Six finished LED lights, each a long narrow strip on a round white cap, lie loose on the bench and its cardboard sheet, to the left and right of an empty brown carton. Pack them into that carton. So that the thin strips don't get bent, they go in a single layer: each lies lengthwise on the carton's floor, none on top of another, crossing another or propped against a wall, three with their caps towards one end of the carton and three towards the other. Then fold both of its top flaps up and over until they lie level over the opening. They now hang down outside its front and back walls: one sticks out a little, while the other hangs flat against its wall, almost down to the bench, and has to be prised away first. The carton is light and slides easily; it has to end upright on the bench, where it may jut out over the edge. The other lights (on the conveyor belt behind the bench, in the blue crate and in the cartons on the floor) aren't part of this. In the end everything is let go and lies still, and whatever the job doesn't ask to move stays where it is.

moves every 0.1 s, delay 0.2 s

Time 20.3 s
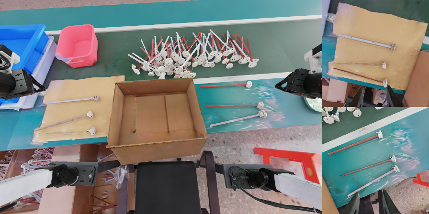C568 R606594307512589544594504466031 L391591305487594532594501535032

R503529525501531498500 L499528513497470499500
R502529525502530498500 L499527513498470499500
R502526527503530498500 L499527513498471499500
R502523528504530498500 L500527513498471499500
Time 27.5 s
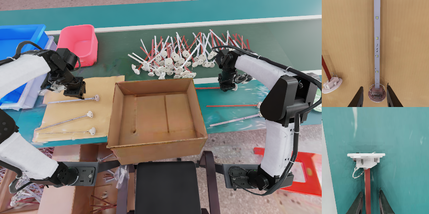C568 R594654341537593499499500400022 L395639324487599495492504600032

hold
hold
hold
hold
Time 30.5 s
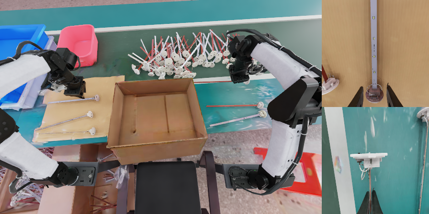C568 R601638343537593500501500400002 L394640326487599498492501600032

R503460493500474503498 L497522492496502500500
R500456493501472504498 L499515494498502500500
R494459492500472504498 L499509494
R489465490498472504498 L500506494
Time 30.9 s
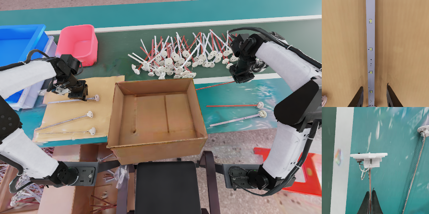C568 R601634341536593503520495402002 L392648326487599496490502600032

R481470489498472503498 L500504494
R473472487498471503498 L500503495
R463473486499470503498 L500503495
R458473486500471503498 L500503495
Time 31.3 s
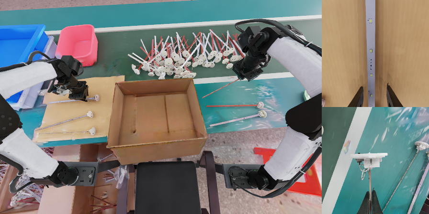C568 R598624338533594511549493413002 L391649326487599497491502600032

R457475486500472502498 L500502496
R457478486500473502498 L500501498
R469483489500481502498
R469484488501482502498 L500500500500500500489
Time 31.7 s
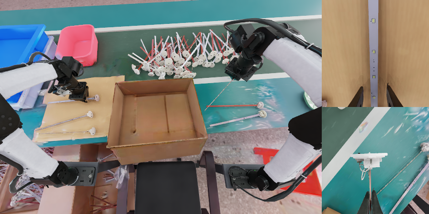C568 R584619335529594517573490432002 L392650325487599495492503600032

R467484488501481502498 L500500500500500500489
R470483488501483503498 L500500500500500500495
R466483488502482503498 L500500500500500500478
R464483488502481503498 L500500500500500500478
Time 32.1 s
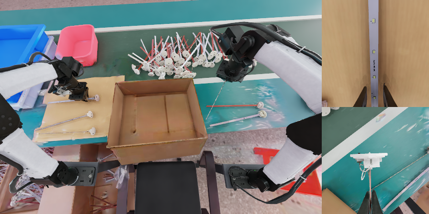C568 R573618332526594520585488449002 L392650325487599495492504600022

R468484489502483503498 L500500500500500500491
R465484489502482503498 L500500500500500500491
R464484490502481503498 L500500500500500500491
R467483491503483503498
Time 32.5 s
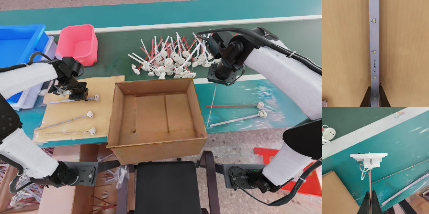C568 R562617329523594524593486467002 L392650325487599495492504600009

R463483492503482504498 L501492500
R460482493504481504498 L502484499
R465482495504484504498 L503481501
R465485495503484504498 L508468505503505500491
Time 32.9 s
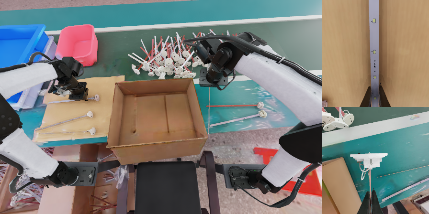C568 R551617325520594527598484485002 L392650324487599494492505600009

R466488495502484503498 L513455508505511500491
R464492495501483503498 L517444510507515500491
R459496492501480502498 L515452513508513500491
R456499490500478501498 L510466513509508500491
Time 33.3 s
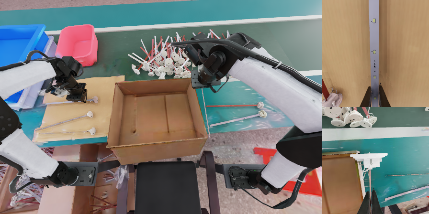C568 R541613323514594532599485502002 L393646321487599489496511599009

R462497493500482502498 L505479510506504500491
R461497493500482502498 L504483507505502500491
R460498492500481502498 L504483508505502500491
R465498492500483502498 L503483507505502500491
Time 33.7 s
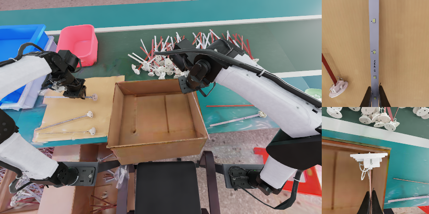C568 R528613319508593535596483523002 L395640322487599493504508600009

R462500489500481502498 L503484507505501500491
R459500490500480502498 L502487505504501500491
R464499492500482503498 L502493503
R462502490500481502498
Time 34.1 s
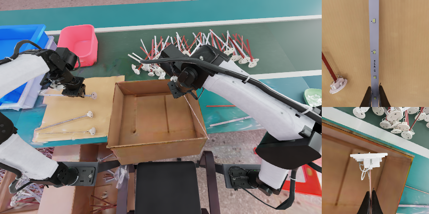C568 R517614317503593537590481540002 L396636323487599496505504600009

R460502490500479502498
R464501492500482503498
R462505489500480503498
R460506488500479503498
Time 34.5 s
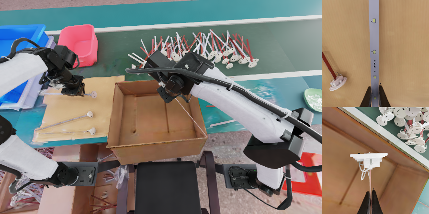C568 R506616313497593538580479556002 L396635324487599498506503600009

R467504490500482503498
R465508488500480503498
R463510488500478503498
R472509489499482502498
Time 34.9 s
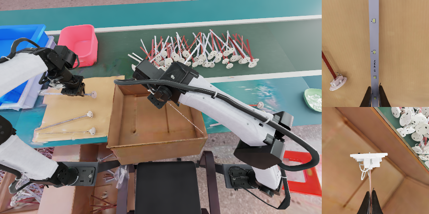C568 R496619310490592538568478570002 L396635324487599498506503600009

R471514487499479501498
R468515488500477503498
R467520486500473502498
R472529481498471499498
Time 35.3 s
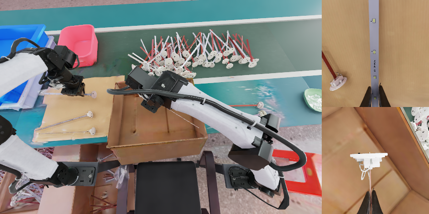C568 R487623308482591538553477581002 L396635324487599498506503600009

R475534481497470498498
R478535481498470498498
R480538482498470498498
R483538483498471499498
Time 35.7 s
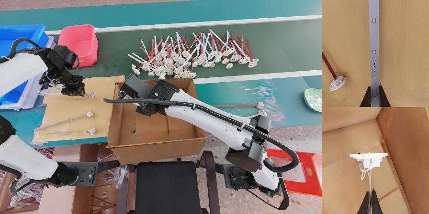C568 R478629305472589535530474592002 L396635324487599498506503600009

R487532485497477499498
R493529486496483499498
R494525489496488500498
R496523490496491501498
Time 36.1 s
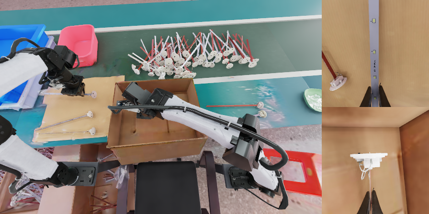C568 R473638303466589529509472596002 L396635324487599498506503600009

R497522491496492501498
R498520491496494500498
R498517492496495501498
R498516492496495501498
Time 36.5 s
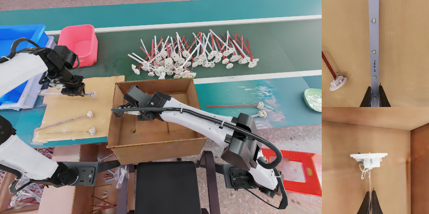C568 R472644302464590526499472596002 L396635324487599498506503600009

R498516492496495501498
R498516492496495501498
R499514492495496501498
R500511492495497501498
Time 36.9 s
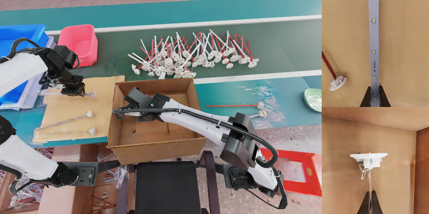C568 R472647302464589526497471596002 L396635324487599498506503600009

R499508493495498501498
R499507493496498501498
R499507494496498502498
R499505494496498502498
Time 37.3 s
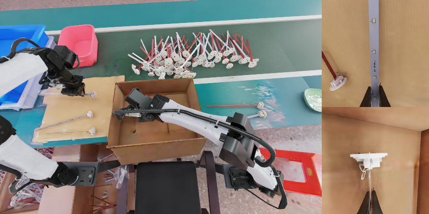C568 R472649302464590525495472596002 L396635324487599498506503600009

R500504494496499501498
R500501497
hold
hold
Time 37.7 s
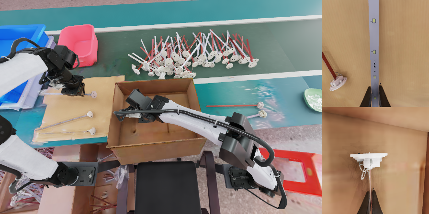C568 R471650300462590522494474596002 L396635324487599498506503600010

hold
hold
hold
hold
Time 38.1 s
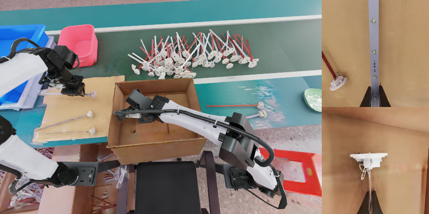C568 R471650299462590521493475597002 L396635324487599498506503600010

R500502501
R500505501
R500505500500500500534 L505495499499505500491
R500505500500500500534 L510489497499510501491
R502491499501500500521 L517485496499518501491
R504477498 L520481495499523501491
R514465498500505501500 L520478495500524501491
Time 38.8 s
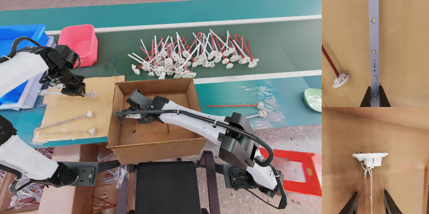C568 R472651299462590520493476597035 L398634323486599496511505599010

R521453498501510502500 L518476497502524501491
R520448500502512504500 L514477498503520501491
R524448504503518505500 L515477497502522502491
R531454506502523504500 L518476495501524502491
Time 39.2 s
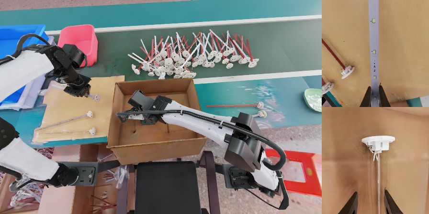C568 R477648296466592518496479598035 L406631321485599496533509594010

R539461507501527503500 L522475494502527502491
R542463510501529503500 L523474494503528502491
R543462511502531503500 L523473493503528502491
R543462510502531504500 L522474493502528503491
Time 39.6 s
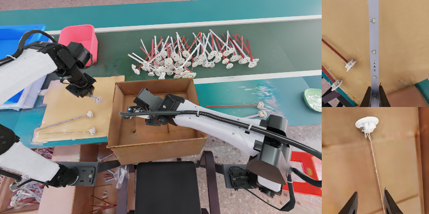C568 R486640294470593523514481597035 L413626318483598498555512583010

R530467509503523504500 L514480496502520502491
R531468509503523504500 L514482496503520502491
R535469508503524504500 L515481494503521502491
R530472508503520503500 L512482494503517501491
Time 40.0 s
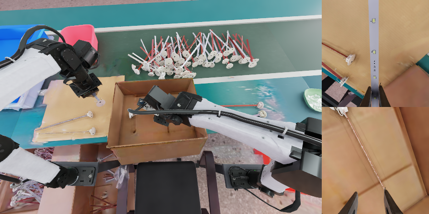C568 R497633295476593528538483591035 L421621316481598502574513566010

R531468509504522504500 L515481494503519501491
R535468508503524504500 L516481493503521502491
R531472507503520503500 L513483495503518502491
R532470509504522505500 L515482494503519501491
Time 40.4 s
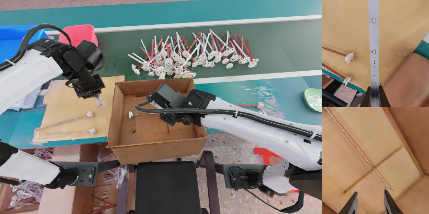C568 R507629295482594530554484582035 L426619314480598505584515552010

R537470507504524504500 L517481493503521501491
R531474506504520503500 L513483494503517501491
R532472508505521504500 L516483493504519501491
R537473506504523504500 L517483493504522501491
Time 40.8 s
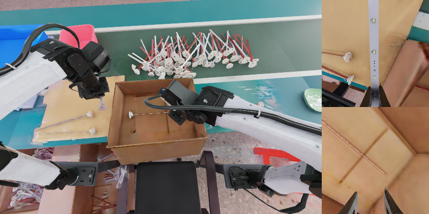C568 R515626295487594531568485572035 L431616311479597509592516536010

R532477505504519503500 L513485494503517501491
R533475507505522504500 L514486493503519501491
R538477505504524503500 L516486493504521501491
R547478505504528503500 L521485489504526501491
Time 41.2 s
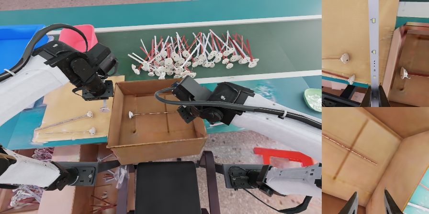C568 R525621295492594533582487556035 L438614308480597514597517516010

R548477506505529504500 L523486488504528501491
R549480505505529504500 L523489489504528502491
R549484504505529504500 L521492489504528502491
R549489504505530503500 L520495490504528502491
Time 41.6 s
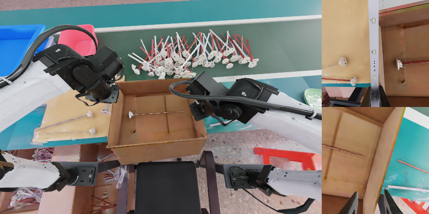C568 R538617295500594533593488534035 L446611305484597520598518491010

R549492503505530503500 L519497489503528502491
R549495503506529503500 L517500489503528503491
R550497502506529502500 L517502490503528503491
R535495503506521501500 L509502492502520502491
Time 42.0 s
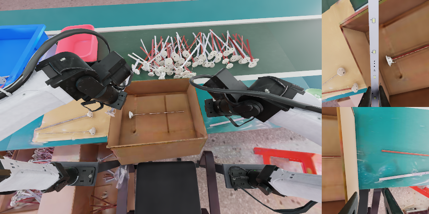C568 R551617296506595532599490510035 L454610302489596527593519468010

R533497504506520501500 L508503494502520502491
R537500503506522501500 L510504495502522502491
R533498504506518501500 L508504494501518501491
R534498505507519501500 L509507495501520501491
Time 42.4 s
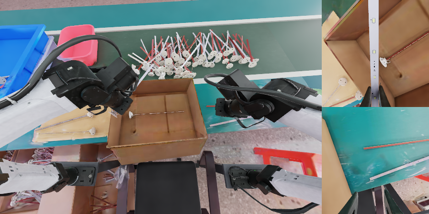C568 R564620295513595529598491483035 L461611300495595532582522446010

R537500504507521501500 L511510498501522501491
R532499503506518500500 L508509496500519501491
R533501503507519500500 L508513498499521501491
R536503504507521501500 L509518502498524501491
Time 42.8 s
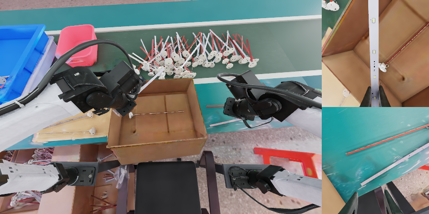C568 R575623295518595526593493464035 L464613301500594535570525433010

R532500503506518500500 L506516500498520501491
R533500503506519499500 L503523504497522503491
R536502503507521499500 L501530512497523504491
R543504502507525499500 L498538520496526506491
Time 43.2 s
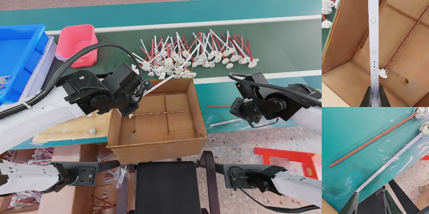C568 R584627295521595524585495447035 L468615303507593537555527421010

R543504501507526499500 L495545522495527508491
R532500502506519499500 L494538514495522507491
R529500502506517498500 L493537513496521506491
R528502503506516498500 L494537514496520504491
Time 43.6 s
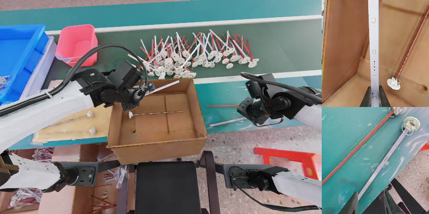C568 R595631294525595520570497429035 L468624311510593535536529412010

R529504502505517497500 L492540515496519504491
R524502501504513497500 L491537509495515505491
R521506502503510497500 L494533503496512503491
R519509502503508497500 L497529500496509501491
